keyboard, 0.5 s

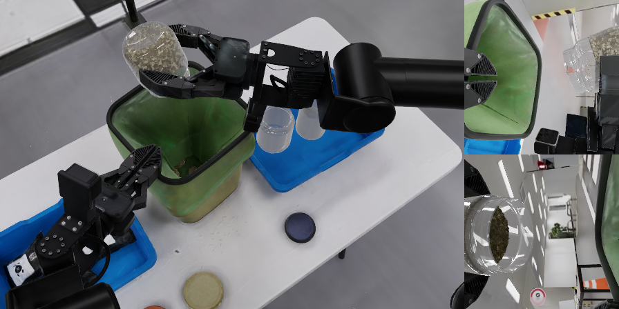R -132 525 462, -98 -5 17, -16 -7 -98, 84. L -137 673 366, 42 29 86, 90 2 -44, 9. Camera 953, 0 88 48, 100 0 0

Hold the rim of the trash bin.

R> d18 f4 s21 k11 q1 j4 x41 L> a1 r22 s7 x1
